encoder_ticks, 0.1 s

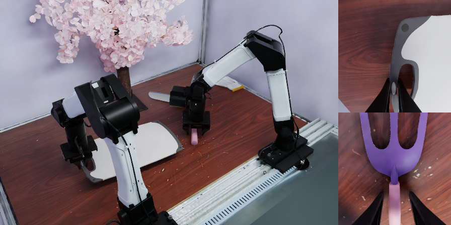R joints 40 108 64 -44 12 80, 269 -112 15, 15 -13 -98, -63 -78 1, 49. L joints 5 101 65 -48 2 13, 329 330 52, 11 -1 -99, -14 -99 0, 17. Camera -429 535 788, 65 -48 -58, -60 -80 0
2506,3280,2777,1543,2183,2958,49,2106,3192,2784,1504,2072,2192,17

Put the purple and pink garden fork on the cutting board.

2506,3280,2777,1543,2183,2958,8,2106,3192,2784,1504,2072,2192,0
